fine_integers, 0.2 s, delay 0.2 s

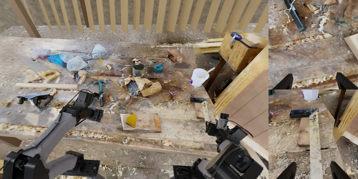R 271 -461 88, 85 -8 -53, -12 -99 -4, 62. L 269 258 135, 46 -11 -88, -23 -97 0, 78. Camera -104 24 852, 62 1 -78, 5 -100 2
27104,-46141,8833,27168,-1948,15129,6184,26911,25833,13503,29718,-3503,7442,7789

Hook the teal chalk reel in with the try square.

27432,-46563,8685,26563,-1492,15949,6158,26919,25831,13551,29712,-3503,7462,7864
